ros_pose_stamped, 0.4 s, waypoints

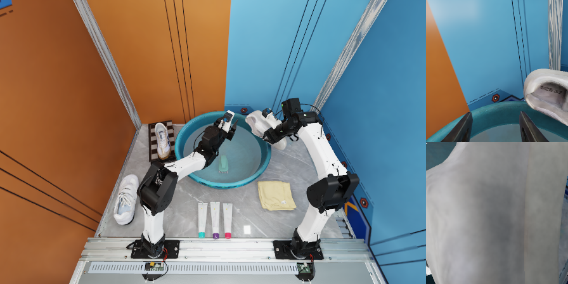R 442 -213 251, 48 22 -85, 58 -81 11, 65. L 494 -27 307, 85 -52 11, -49 -85 -19, 51. Camera -124 57 882, 64 1 -77, 1 -100 0
right_pose: {position: {x: 0.4423, y: -0.2132, z: 0.2514}, orientation: {x: -0.910, y: -0.309, z: -0.273, w: 0.030}}
right_gripper: {position: 0.0650}
left_pose: {position: {x: 0.4945, y: -0.0271, z: 0.3074}, orientation: {x: 0.621, y: -0.242, z: 0.734, w: 0.130}}
left_gripper: {position: 0.0513}

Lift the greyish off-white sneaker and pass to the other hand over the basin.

right_pose: {position: {x: 0.4428, y: -0.1948, z: 0.2815}, orientation: {x: -0.876, y: -0.339, z: -0.340, w: 0.037}}
right_gripper: {position: 0.0253}
left_pose: {position: {x: 0.4920, y: -0.0476, z: 0.3289}, orientation: {x: 0.582, y: -0.266, z: 0.756, w: 0.141}}
left_gripper: {position: 0.0499}
